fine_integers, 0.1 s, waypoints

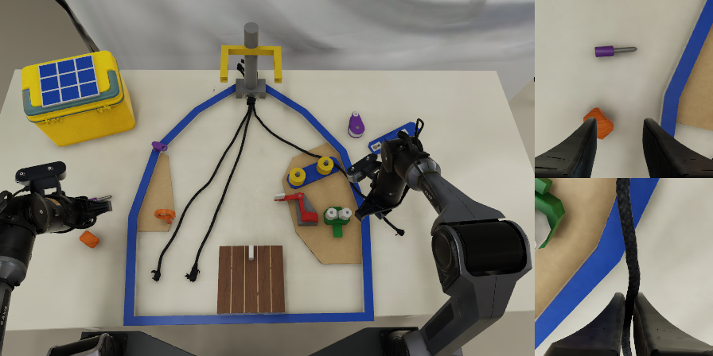R 296 -294 59, -18 -12 -98, 54 -84 1, 6. L 261 352 151, 35 7 -93, 21 -98 0, 30. Camera 9 14 857, 42 -5 -90, -2 -100 5
29619,-29390,5884,29385,8518,-3177,557,26139,35232,15083,-30351,-3252,-5684,3007

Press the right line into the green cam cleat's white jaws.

27613,-26862,6791,30223,6511,-3445,0,26175,35233,15037,-30363,-3399,-5623,3030
